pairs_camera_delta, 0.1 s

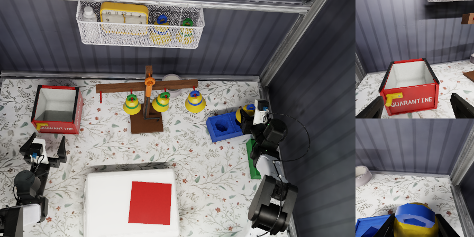R 275 -28 1231, -20 -70 69, 98 -9 20, 53. L -436 68 1075, 8 -90 44, 98 15 14, 92. Camera 1205, 12 -42 -90

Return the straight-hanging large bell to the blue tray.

R: position x=-6 y=+10 z=+18 rotation rx=+0.2 ry=+0.1 rz=+0.1 grip=-41 | L: position x=+0 y=+0 z=+0 rotation rx=+0.0 ry=+0.0 rz=+0.1 grip=+1
